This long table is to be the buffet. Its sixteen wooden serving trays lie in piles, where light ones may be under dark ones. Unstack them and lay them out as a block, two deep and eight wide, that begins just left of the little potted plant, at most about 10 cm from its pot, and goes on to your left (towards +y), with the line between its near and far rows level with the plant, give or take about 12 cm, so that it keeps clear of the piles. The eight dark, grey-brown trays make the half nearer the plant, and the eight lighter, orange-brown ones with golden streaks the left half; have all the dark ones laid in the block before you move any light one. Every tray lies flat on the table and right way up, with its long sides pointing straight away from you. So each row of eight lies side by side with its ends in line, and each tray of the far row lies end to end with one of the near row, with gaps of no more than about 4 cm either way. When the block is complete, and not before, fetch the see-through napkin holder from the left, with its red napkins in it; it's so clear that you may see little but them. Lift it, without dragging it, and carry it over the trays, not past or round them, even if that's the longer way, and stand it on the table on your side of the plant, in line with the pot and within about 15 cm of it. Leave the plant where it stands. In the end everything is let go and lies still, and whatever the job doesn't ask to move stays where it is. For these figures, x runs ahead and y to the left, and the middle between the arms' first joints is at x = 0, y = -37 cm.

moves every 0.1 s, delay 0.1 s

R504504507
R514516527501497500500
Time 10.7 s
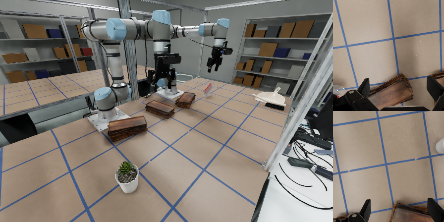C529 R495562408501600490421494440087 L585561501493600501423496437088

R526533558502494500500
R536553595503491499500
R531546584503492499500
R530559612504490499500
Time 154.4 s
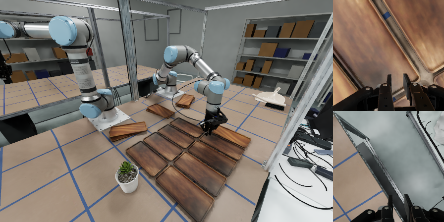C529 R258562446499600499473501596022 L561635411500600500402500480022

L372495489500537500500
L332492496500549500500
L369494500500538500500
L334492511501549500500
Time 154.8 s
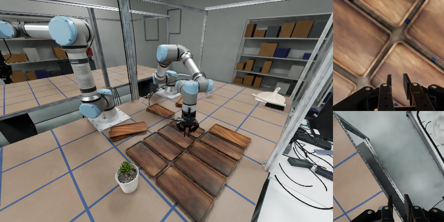C529 R258562446499600499473501596022 L526634407500600500401500516022

L372494512501537500500
L342493524501547500500
L379495521500535500500
L356494534500543501500
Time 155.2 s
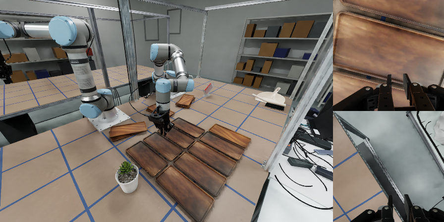C529 R258562446499600499473501596022 L491632409500600501413500550022

L391495529500533501500
L375494539500538500500
L373494546500540500500
L399495539500532500500
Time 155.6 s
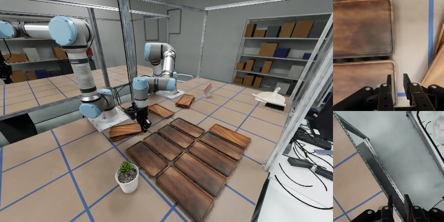C529 R258562446499600499473501596022 L461630416500600500433500574022

L407496540500530500500
L429497533500523500500
L451498524500516500500
L469499516500510500500
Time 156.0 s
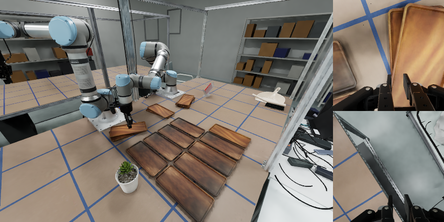C529 R258562446499600499473501596022 L438629425500600500454500589022

L483500509500505500500
L492500505
L496500503
L498500502
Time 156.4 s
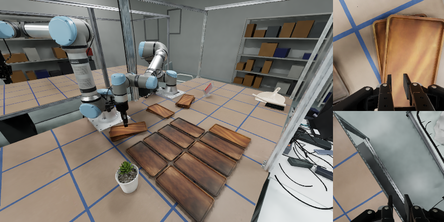C529 R258562446499600499473501596022 L432629427500600500459500591022

L498500501
hold
hold
hold
